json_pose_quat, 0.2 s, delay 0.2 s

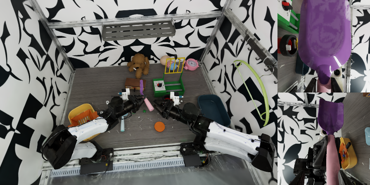R 188 -56 267, 59 81 -8, 0 -10 -100, 47. L 247 1 242, 50 -86 -10, 8 -7 99, 19. Camera -181 50 940, 56 -3 -83, -8 -100 -2
{"right": {"position": [0.188, -0.056, 0.267], "rotation": [0.638, -0.705, 0.207, -0.229], "gripper": 0.047}, "left": {"position": [0.247, 0.001, 0.242], "rotation": [0.649, 0.714, 0.205, 0.165], "gripper": 0.019}}

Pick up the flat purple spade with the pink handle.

{"right": {"position": [0.181, -0.061, 0.276], "rotation": [0.665, -0.672, 0.228, -0.233], "gripper": 0.046}, "left": {"position": [0.248, 0.005, 0.275], "rotation": [0.684, 0.664, 0.226, 0.202], "gripper": 0.000}}
